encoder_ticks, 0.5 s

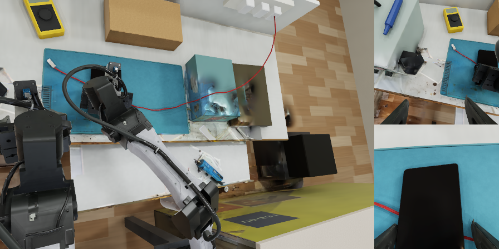R joints 33 140 120 -39 24 31, 532 61 16, 61 -7 -79, -9 -100 3, 91. L joints 2 87 82 -43 -5 -5, 417 240 201, 68 13 -73, 18 -98 -1, 68. Camera 298 209 782, 16 -47 -87, -9 -88 46
2420,3644,3411,1601,2317,2402,91,2075,3033,2985,1560,1990,1990,68

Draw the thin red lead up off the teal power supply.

2428,3386,3208,1567,2311,2393,92,2075,3033,2985,1560,1990,1990,69
